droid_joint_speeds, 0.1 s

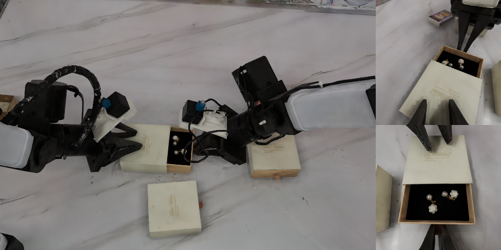R joints 34 112 59 -9 -37 -47, 284 13 27, -3 71 -71, 100 2 -2, 10. L joints -8 90 22 21 46 37, 280 145 48, 39 -77 -51, -89 -45 0, 30. Camera -111 9 707, 55 4 -83, 8 -100 1

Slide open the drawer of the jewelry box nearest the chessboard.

[0.00, 0.00, 0.00, 0.00, 0.00, 0.00, 0.92, 0.00, -0.18, 0.03, -0.17, 0.00, 0.01, 0.68]
